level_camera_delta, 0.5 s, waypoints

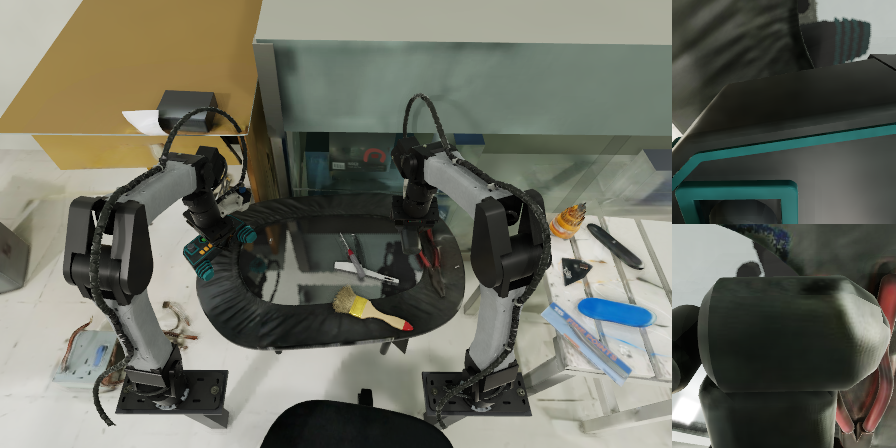R 187 787 516, 2 100 0, 100 -2 -3, 44. L -273 801 492, -1 100 -1, 75 0 -66, 59. Camera 872, 1 83 56, 100 -1 0

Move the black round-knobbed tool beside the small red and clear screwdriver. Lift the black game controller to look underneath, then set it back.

R468545499500500501490 L580507495501544499489
